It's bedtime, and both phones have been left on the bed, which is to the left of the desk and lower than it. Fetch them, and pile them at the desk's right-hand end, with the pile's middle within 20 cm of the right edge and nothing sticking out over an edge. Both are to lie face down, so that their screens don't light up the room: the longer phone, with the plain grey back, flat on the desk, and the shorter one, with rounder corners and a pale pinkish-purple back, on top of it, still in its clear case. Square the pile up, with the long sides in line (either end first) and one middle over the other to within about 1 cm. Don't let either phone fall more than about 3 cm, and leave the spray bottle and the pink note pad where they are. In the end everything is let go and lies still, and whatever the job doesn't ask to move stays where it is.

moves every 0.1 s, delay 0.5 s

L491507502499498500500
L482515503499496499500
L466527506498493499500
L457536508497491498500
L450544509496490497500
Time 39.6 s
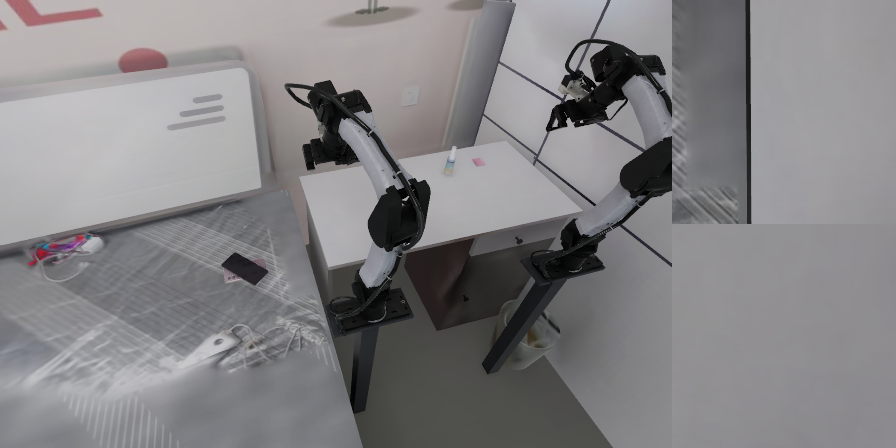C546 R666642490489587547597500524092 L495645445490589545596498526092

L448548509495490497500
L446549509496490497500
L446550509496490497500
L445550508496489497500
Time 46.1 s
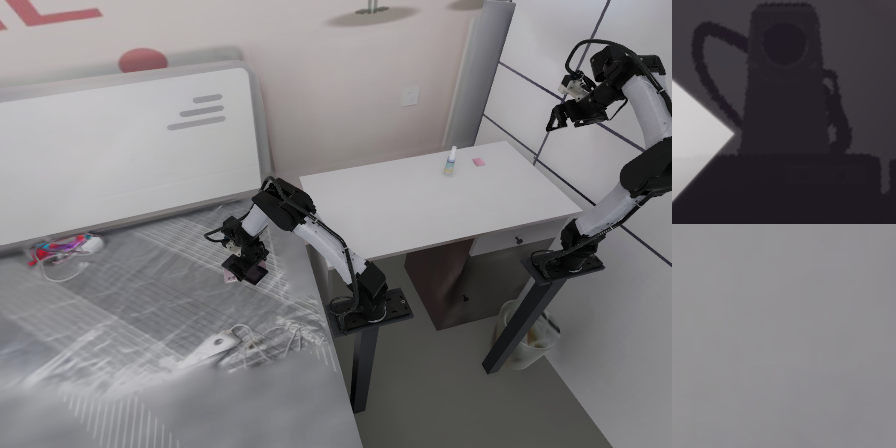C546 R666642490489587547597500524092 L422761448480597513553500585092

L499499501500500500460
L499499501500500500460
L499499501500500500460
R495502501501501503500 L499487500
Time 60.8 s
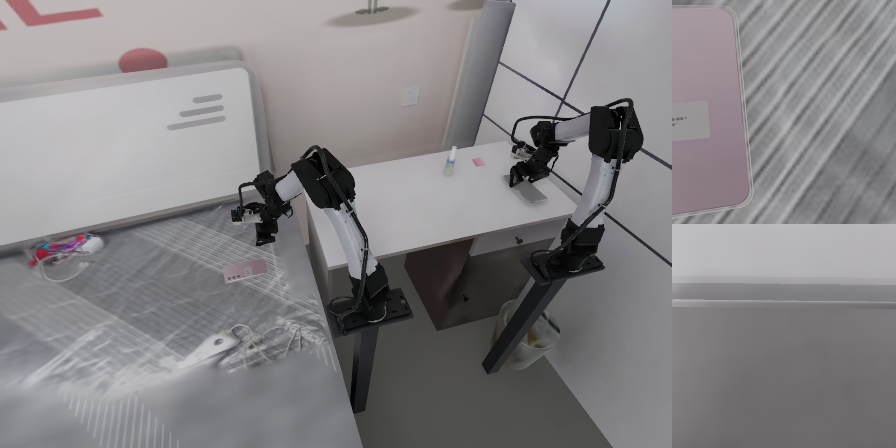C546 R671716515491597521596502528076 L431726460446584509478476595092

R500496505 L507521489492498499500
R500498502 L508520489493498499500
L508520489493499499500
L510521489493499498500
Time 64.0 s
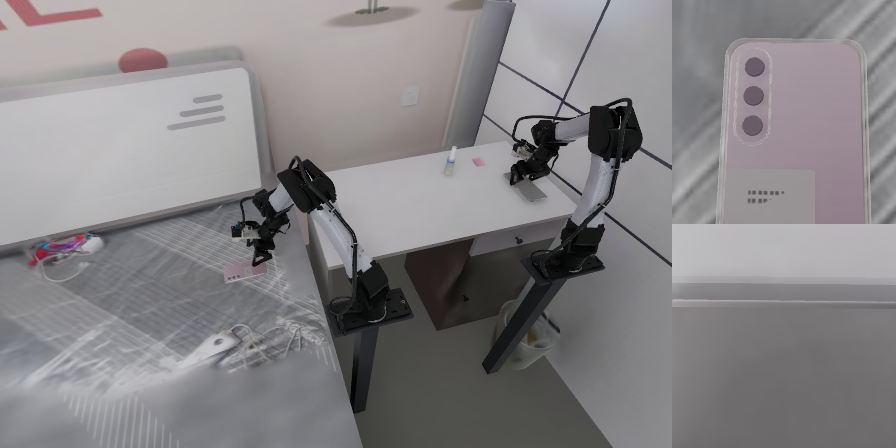C546 R672717518493597524596500527076 L426745453443580479468501595092

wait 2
R500501499500500500517
R500501499500500500517
R500501499499500500515
R500501498
R500501498
R500502497
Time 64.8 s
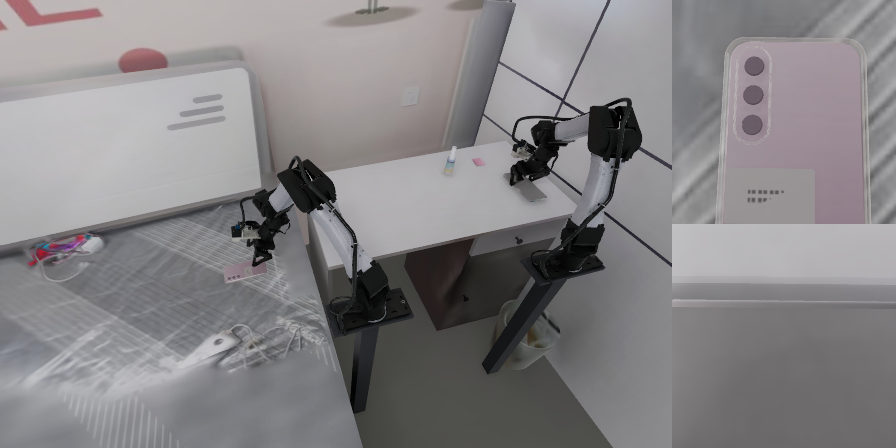C546 R672717518493597524596500527076 L426745453444580480468501595092

R500499498500500500500 L505511502
R500496499 L510522504
R500492500502500500500 L512531506500501500500
R500488502503500500500 L513532507
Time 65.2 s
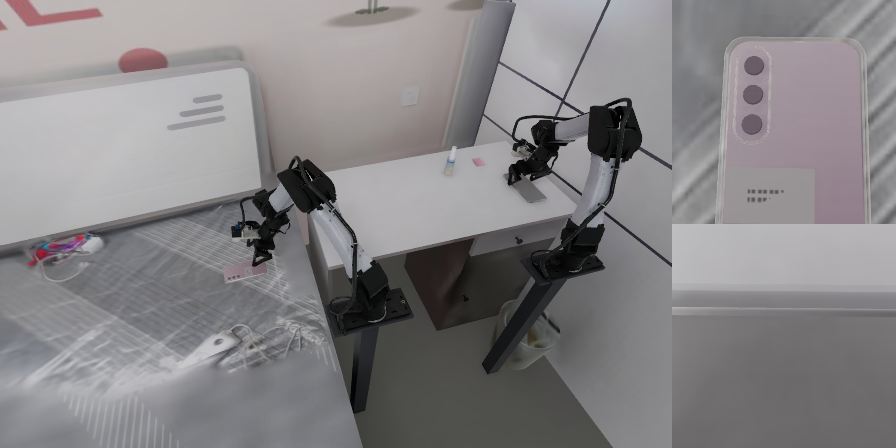C546 R672717519493597525596500527091 L426745453444580480468501595092

R500482504505500500500 L507526506
R500477505507500500500 L503521505502500502500
R500471504506500500500 L498515505502500503500
R500468502504500500500 L497511505
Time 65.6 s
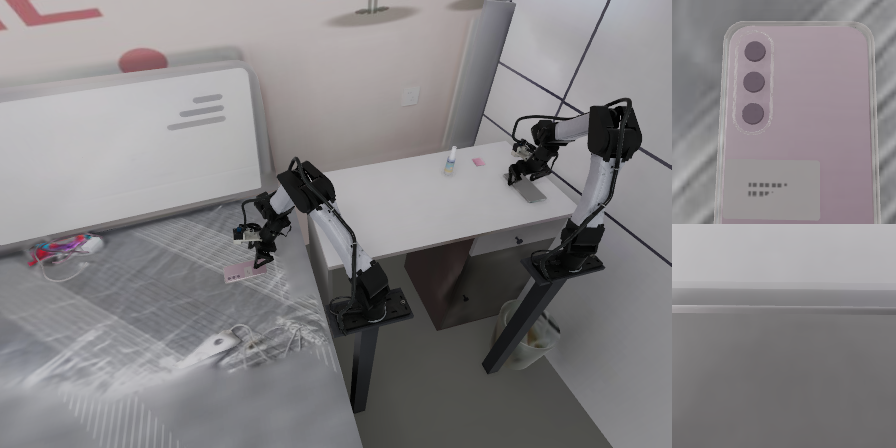C546 R672717519493597525596500527091 L428750453444580479468502595092

R500468503503500500500 L497508505
R500469504504500500500 L497507505
R500474504504500500500 L497507505
R500479503503500500500 L498507504
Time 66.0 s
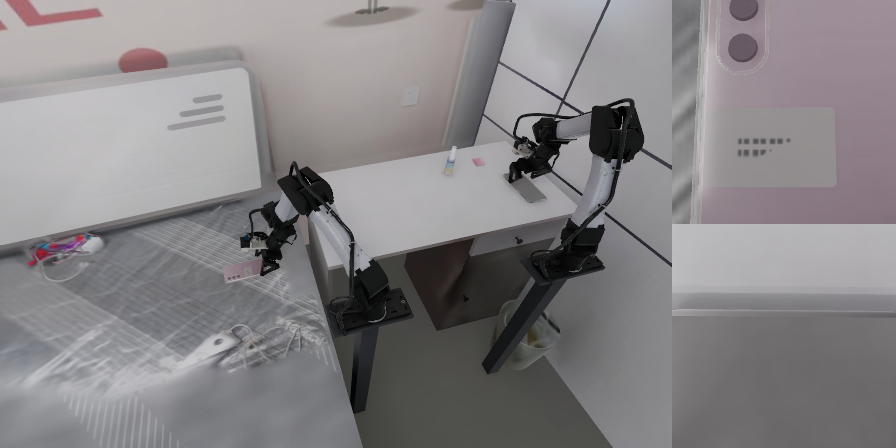C546 R673713519493596528596499527091 L431760453445581479469503595092

R500486502 L499507504
R500490502 L500507504
R500491501 L500507504
R500491501 L500507504
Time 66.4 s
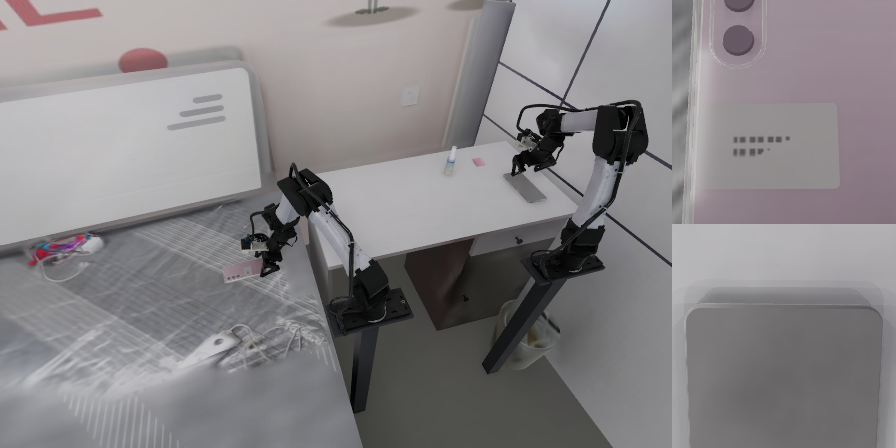C546 R673706519493596528596499527091 L430762454443580480469502595092

R500491501 L500507504
R500491501 L500507504
R500492501 L500506504
R500495501 L500507504
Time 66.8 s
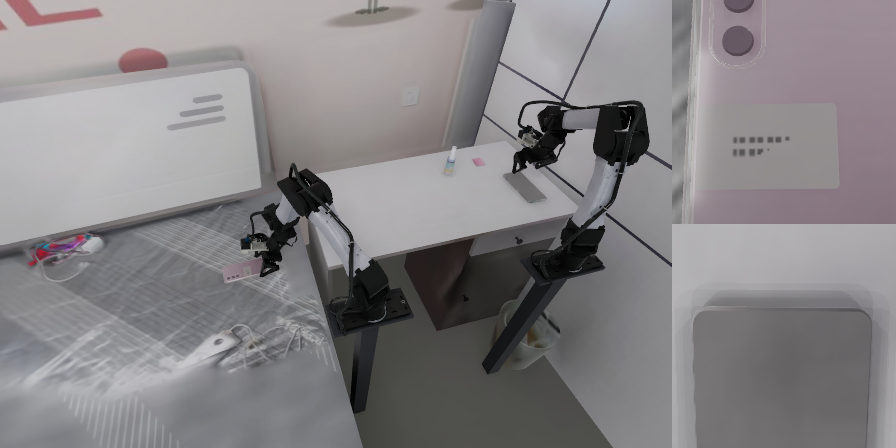C546 R673703520493596529596499527091 L430762454443579480469502595092

L500507504
L500507504
L500506504
L499501503
L499496502501500501500
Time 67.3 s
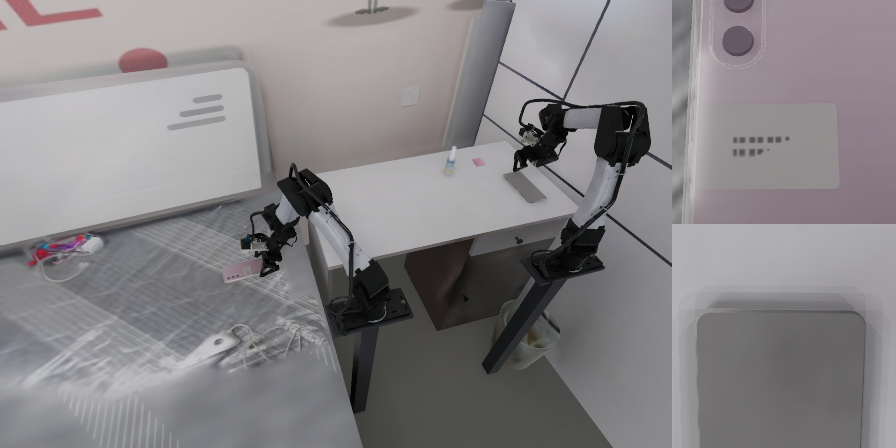C546 R673701520493595531596498527091 L430762454442579480469502595092

L498495504501500500500
L498494507501499499500
L498495507
L497497508
L496501509
L496504509
L497505508
L498505506
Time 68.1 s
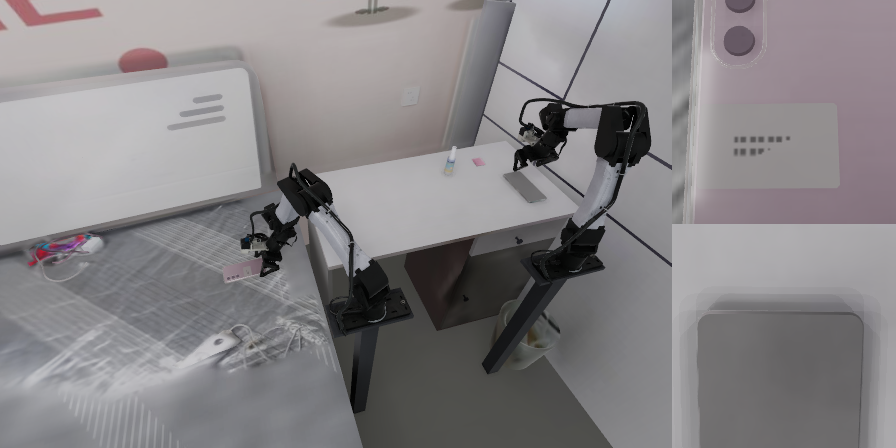C546 R673701520493595531596498527091 L430761454443580479468503595092

L499506505
L499507505
L499507505
L499507505
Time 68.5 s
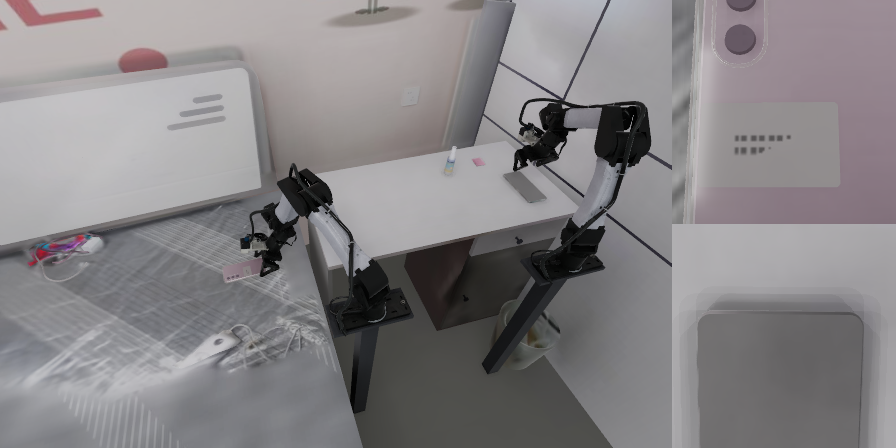C546 R673701520493595531596498527091 L430761454443580479468502595092

L500507505
L500507505
L500507505
L500507505
L500507505
L500506505
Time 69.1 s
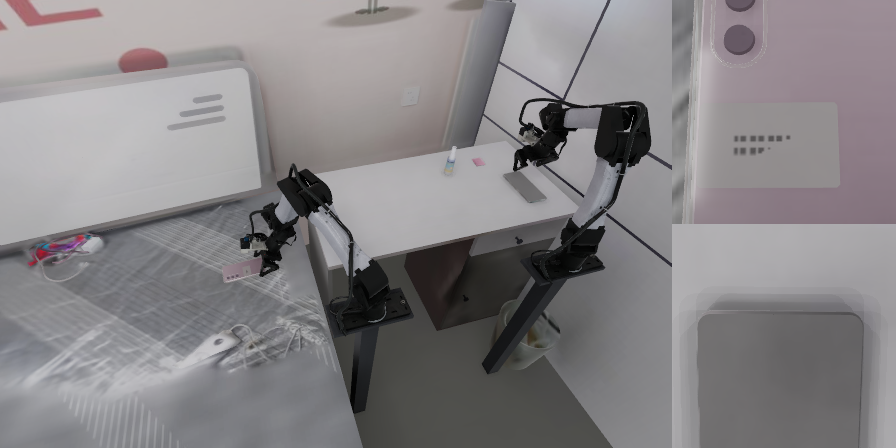C546 R673701520493595531596498527091 L430762454443579479467502594092

L499500504
L497493503501500501500
L496488506502500502500
L493483509504500503500
L491473507503500502500
L489464505502500501500
L486455505
L482448509504500502500
L480449509504500503500
L478454509505500504500
L478462511506500505500
L480466512506500505500
L481468513506500505500
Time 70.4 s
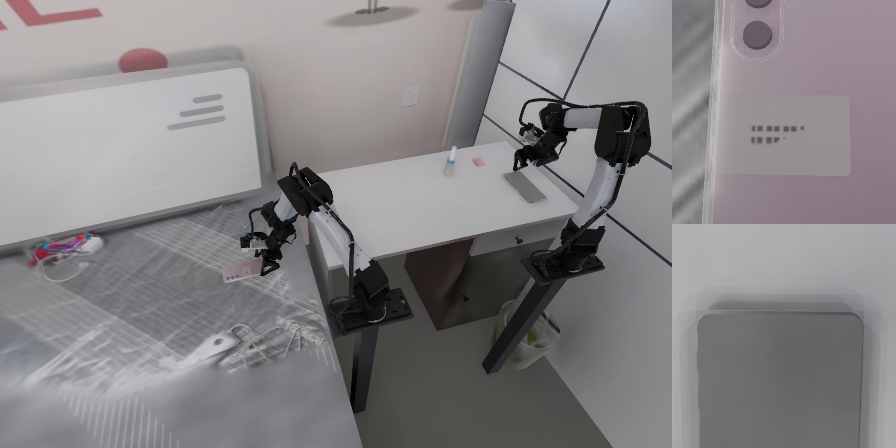C546 R673701520493595531596498527091 L431759453446581476468506594092

L481468513506500506500
L481468513506500506500
L481468512506500506500
L483471511505500505500
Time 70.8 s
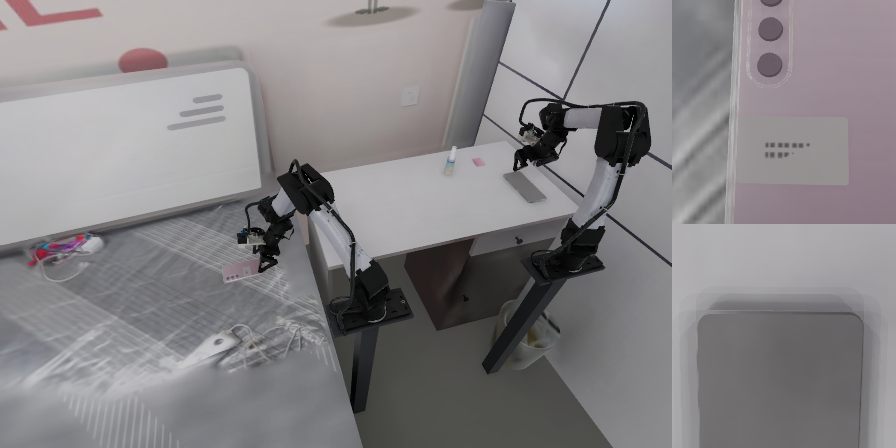C546 R673701520493595531596498527091 L430754452447581476467507594092

L489481508503500504500
L496494503
L502503498
L502505497
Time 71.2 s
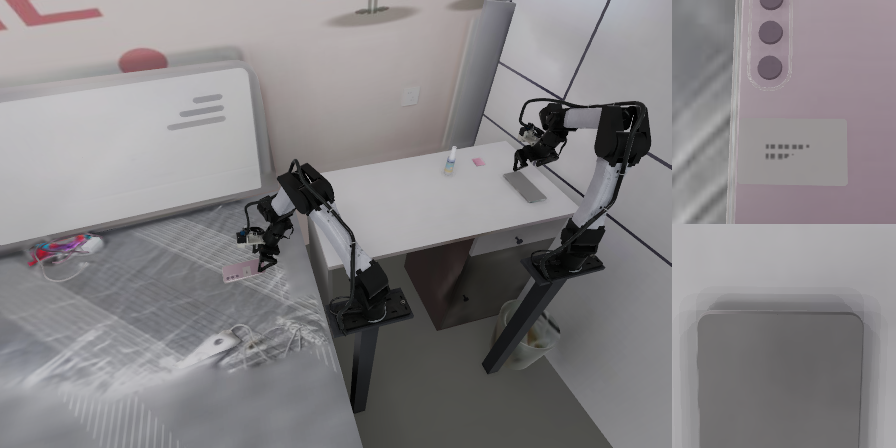C546 R673701520493595531596498527091 L429752453447581476468506594092

L502505497
L502505497
L502504497
L502504498
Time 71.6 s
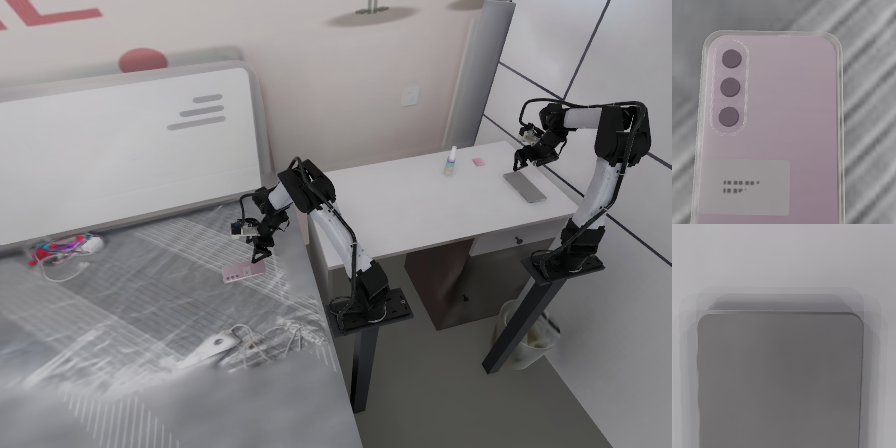C546 R673701520493595531596498527091 L425745456443580480467500595092

L502504497
L502504498
L502504498
L502505498
L502505498
L502505498
L502504498
L502505498
L502504498
L502504498
L502504499
L502503499
L502502499
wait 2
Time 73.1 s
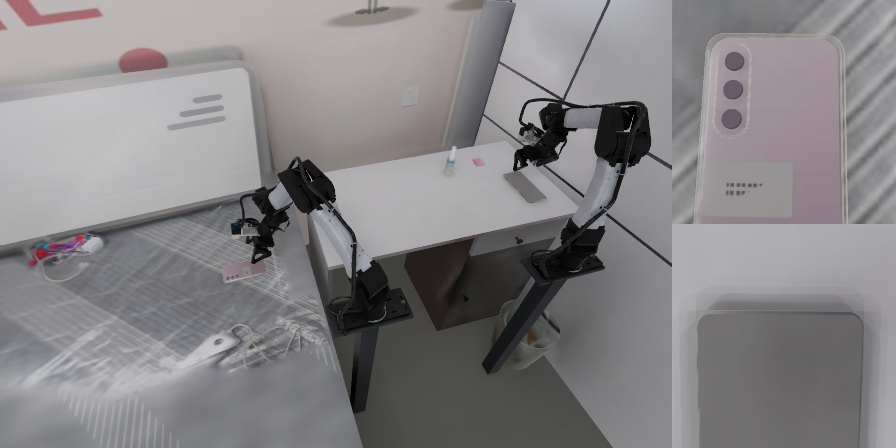C546 R673701520493595531596498527091 L425745456443579480467501595092

hold
hold
L504509500
L507519500501501500500
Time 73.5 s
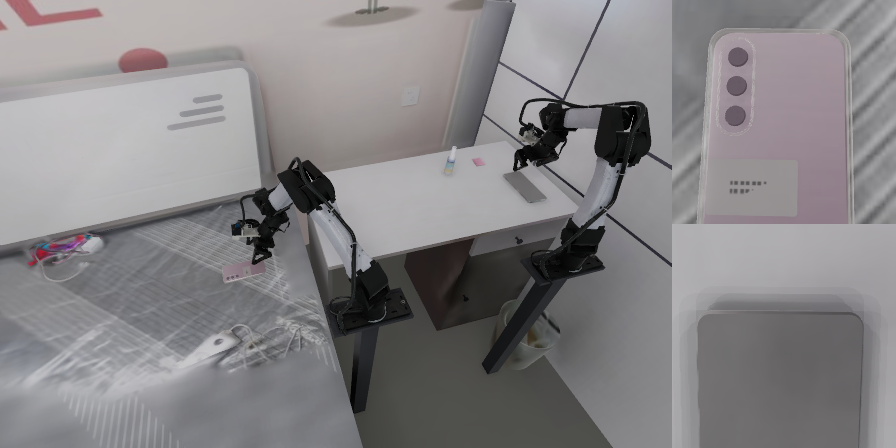C546 R673701520493595531596498527091 L425746455443580479467501594092

L509528499
L512534498
L510531500
L507526503
L503518505
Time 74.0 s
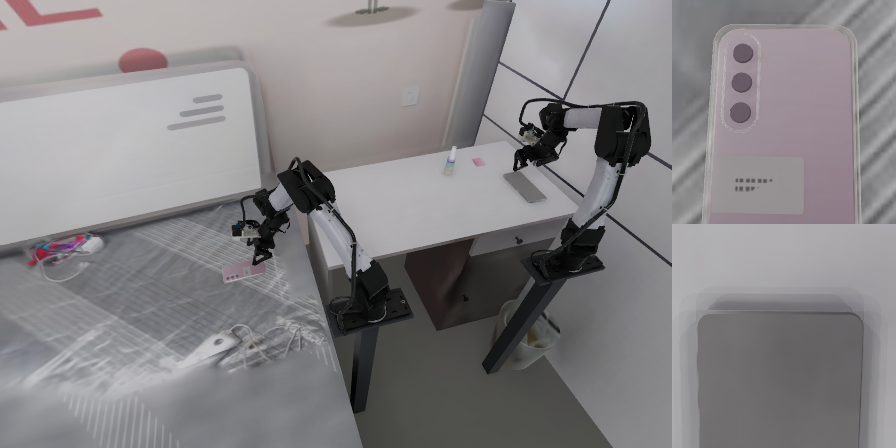C546 R673701520493595531596498527091 L426747455443580479467501594092

L500514507
L498510508
L497509509
L499509509
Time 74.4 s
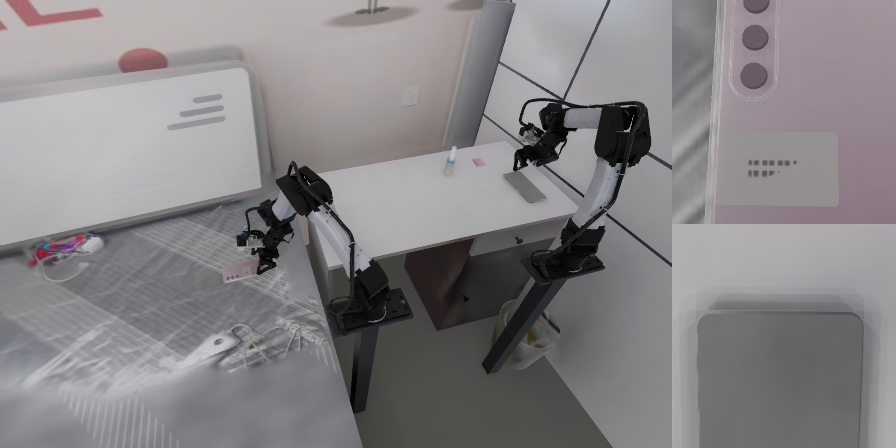C546 R673701520493595531596498527091 L429758453444580479468503595092

L500508508
L502508507
L502508507502501499500
L502508507502502499500
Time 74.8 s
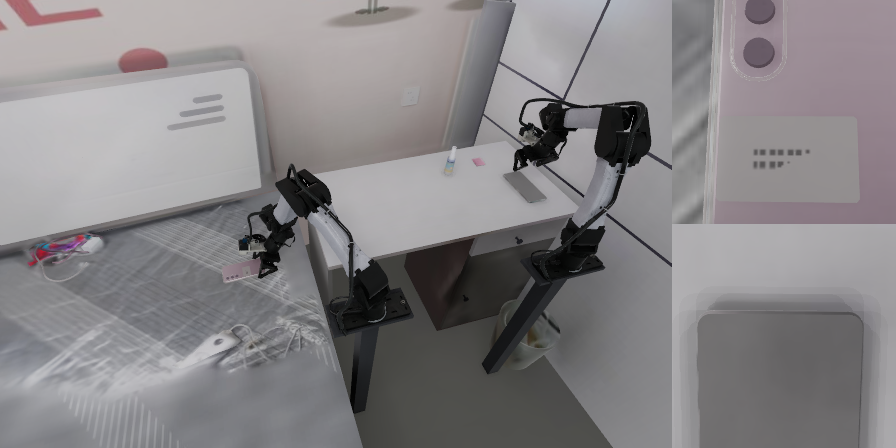C546 R673701520493595531596498527091 L429761452443579478468503595092

L502508507502501499500
L503508506502501498500
L504507505501502497500
L505507504501502497500
L505507504501502497500
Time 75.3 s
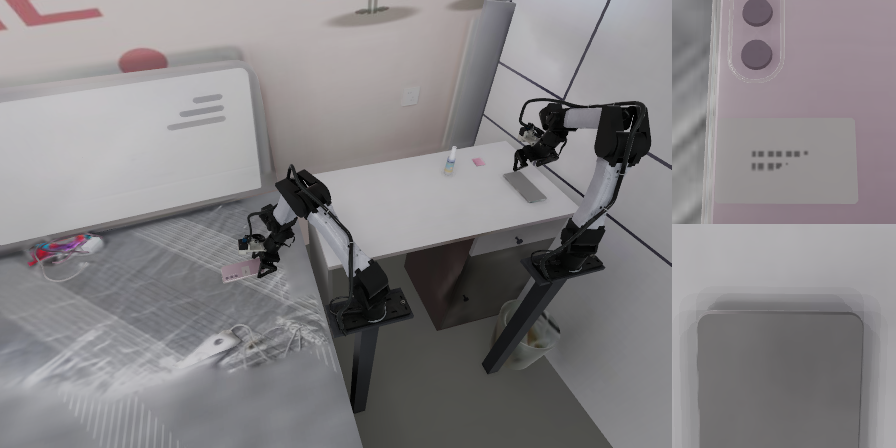C546 R673701520493595531596498527091 L428761453442579478467502594092

L502502503501501499500
L499496502501500501500
L500495507501500499500
L501494513501499497500
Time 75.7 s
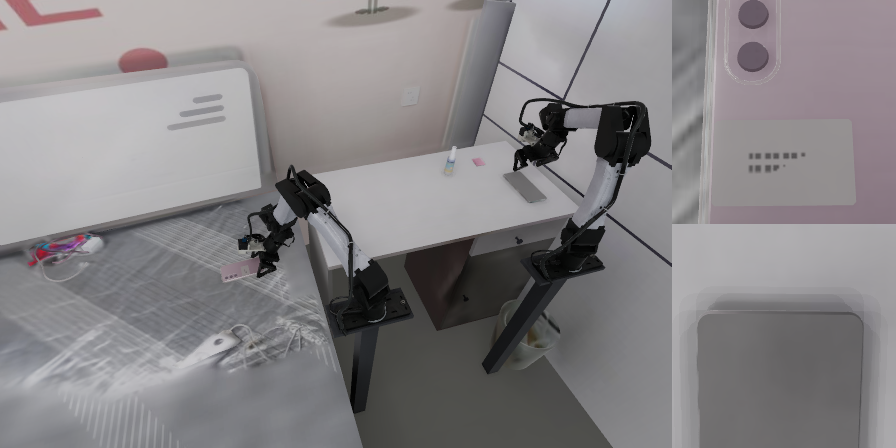C546 R673701520493595531596498527091 L427762453441578478467501594092

L500495514502499497500
L500498513504500499500
L500501509503500500500
L500502506
L499503505
L501503504
L501504503
L501505503
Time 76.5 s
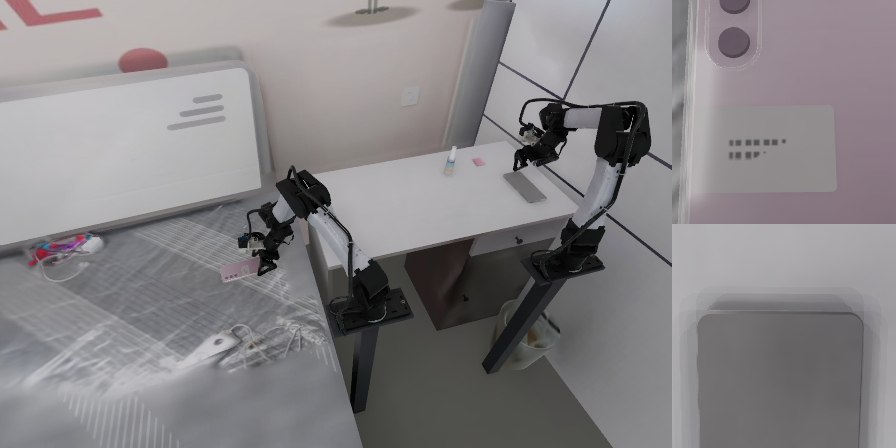C546 R673701520493595531596498527091 L428762455444580478467503594092

L502505503
L502505502
L502505502
L503505502
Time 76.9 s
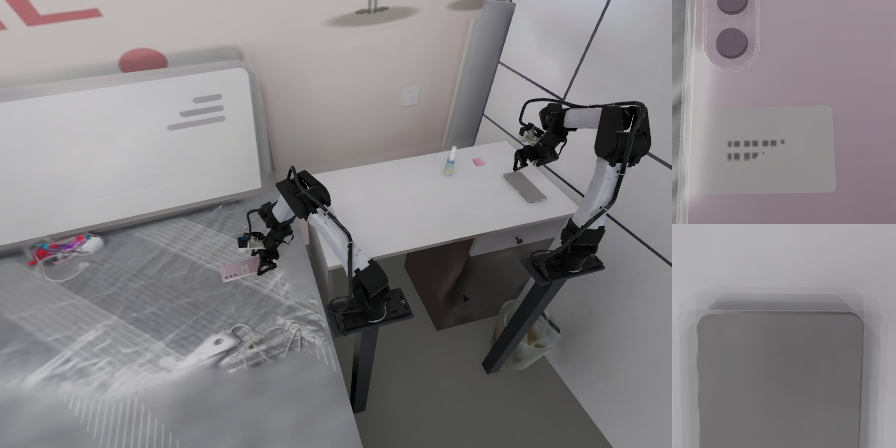C546 R673701520493595531596498527091 L427762456443579478466502594092

L503505502
L503505502
L503505502
L503505502
L500499502501500500500
L497493503501500501500
L496488506502500502500
L493482508503500503500
L492473506503500502500
L490463505502499501500
L488454504
L483445506504498501500
L480443510505498504500
L476444511507498506500
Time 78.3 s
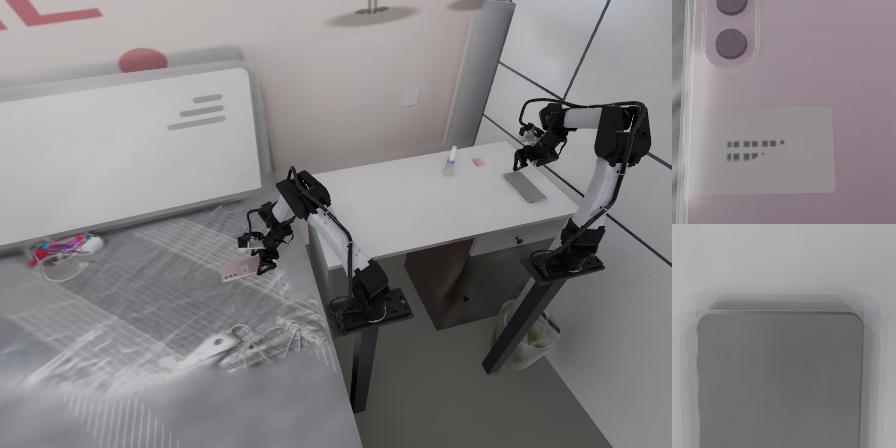C546 R673701520493595531596498527091 L427762456443579478466502594092

L476451511507498507500
L479458508506498506500
L481463508506499506500
L481464508506499506500
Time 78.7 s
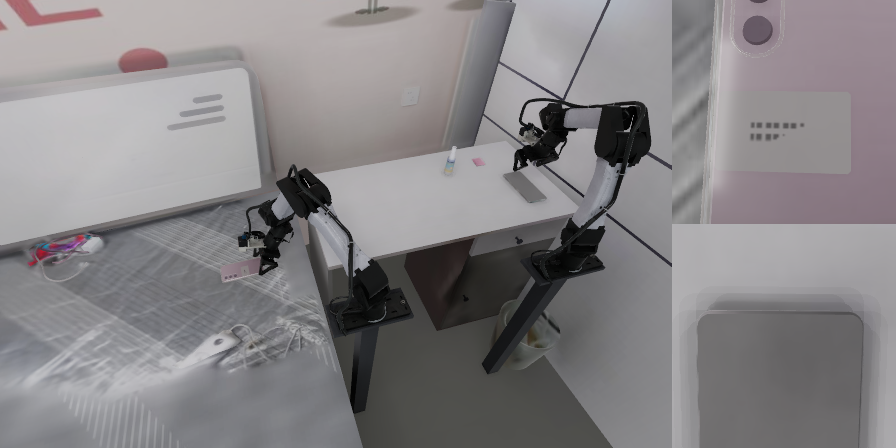C546 R673701520493595531596498527091 L429759454448581474466509594092

L482464507505499506500
L482463507505499506500
L483466507505499506500
L487474506504499505500
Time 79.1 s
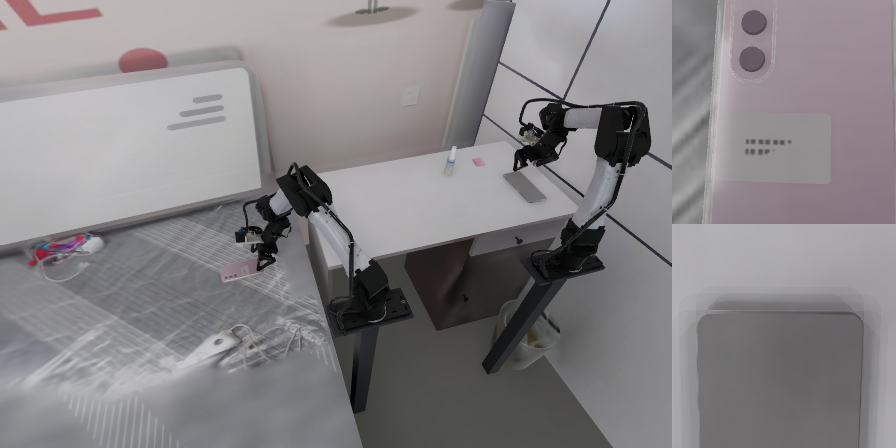C546 R673701520493595531596498527091 L428755455448581475466507594092

L493486504502499503500
L498496501
L501501498
L500501498
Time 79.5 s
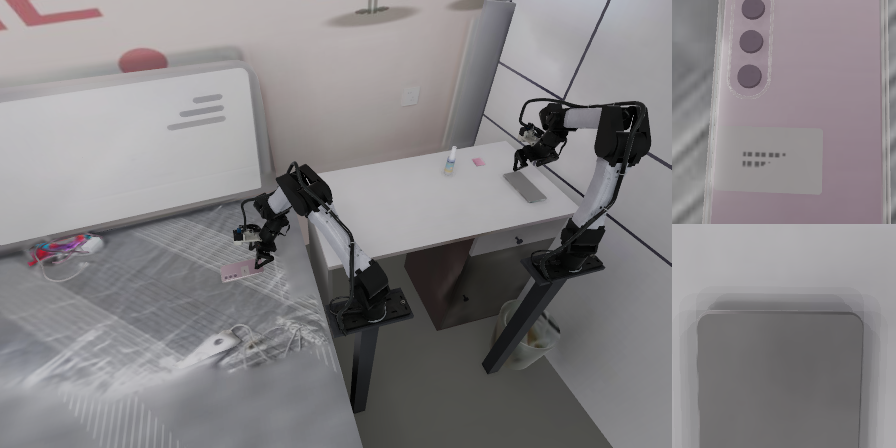C546 R673701520493595531596498527091 L426751456447581476465505594092

hold
hold
hold
L501502499
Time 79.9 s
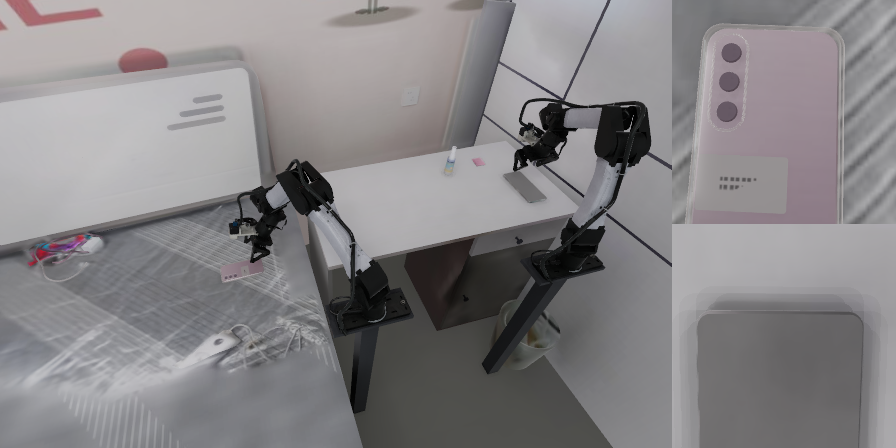C546 R673701520493595531596498527091 L423746457444580479465501594092

hold
L501502500
L501502500
L501502500
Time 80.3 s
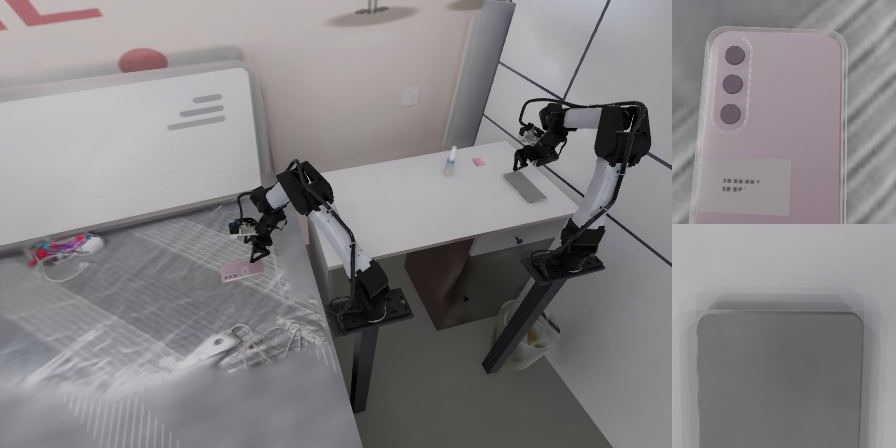C546 R673701520493595531596498527091 L423746457444580478465501594092

L501502500
L501502500
L501502500
L501502500
hold
L506512498500501500500
L510522497500502500500
L515533494499503499500
L520542489496504497500
L518544489495504496500
L518545489494504495500
L515539492495504495500
L513534494495504496500
L512529496496504496500
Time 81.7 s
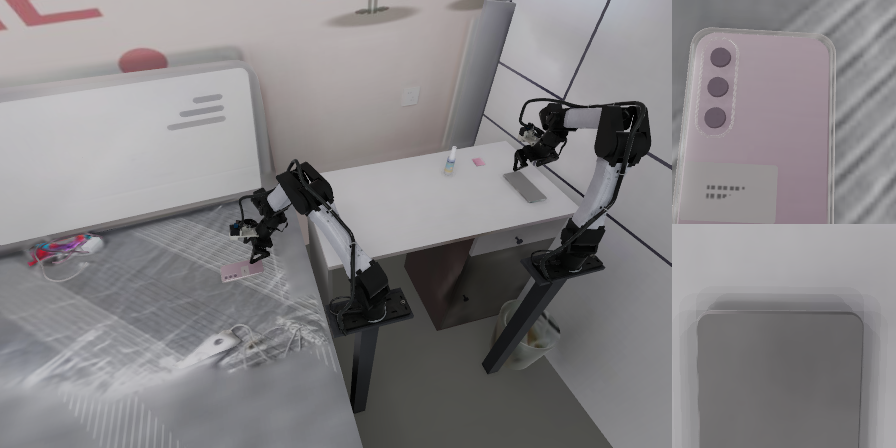C546 R673701520493595531596498527091 L423748458441578481465496593092

L510526497496504496500
L509520498497503497500
L508516500497503498500
L507513501498503498500
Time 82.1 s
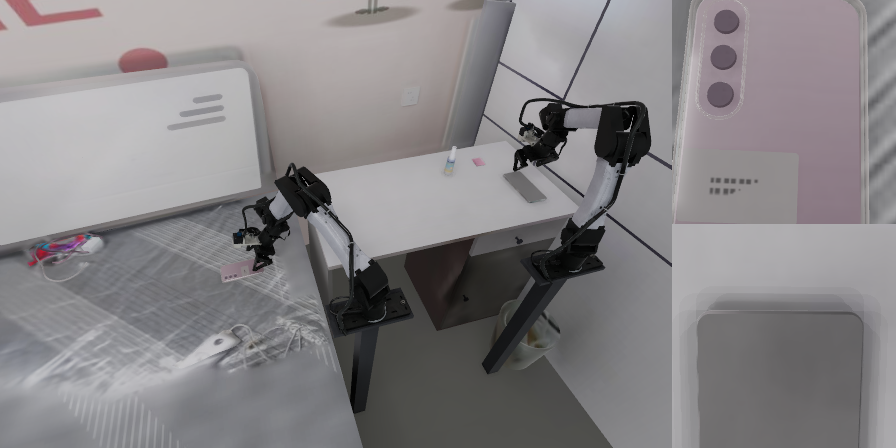C546 R673701520493595531596498527091 L424756456441579481465497594092

L506513502498503498500
L506513501498503498500
L506513502498503498500
L507511501498503498500
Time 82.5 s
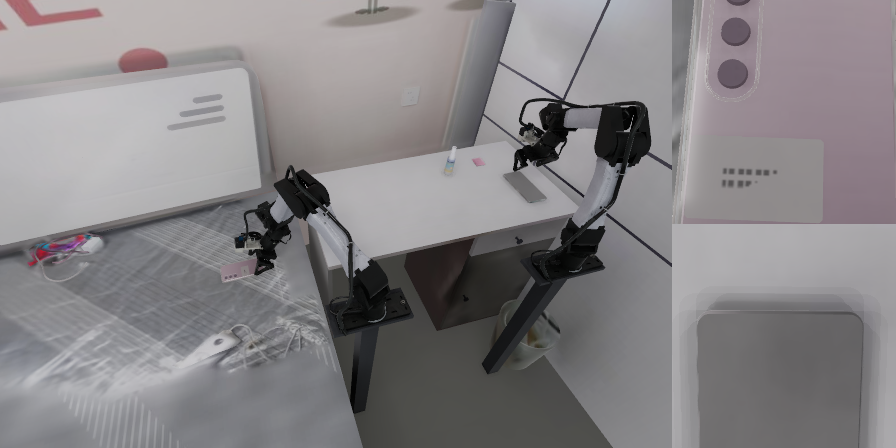C546 R673701520493595531596498527091 L425760455443579479465499594092

L505506502
L502502502
hold
hold
hold
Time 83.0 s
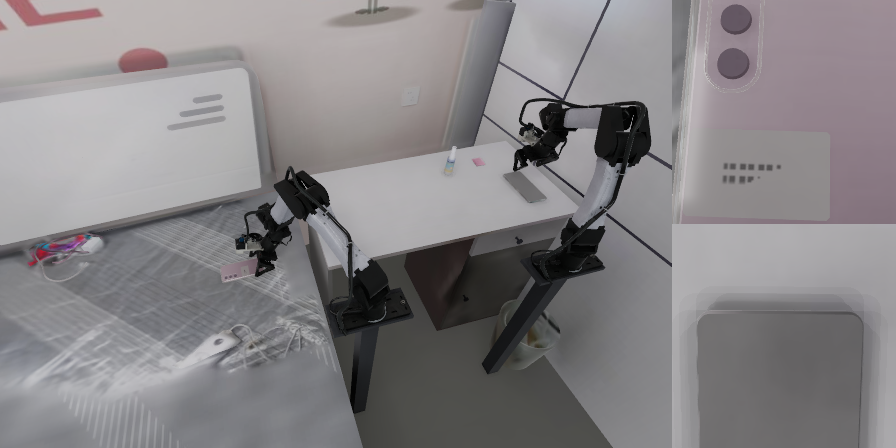C546 R673701520493595531596498527091 L426762454443580479466501594092

L500501500501500500460
L500501500501500500460
L501501498500500499460
L501501498500500499460
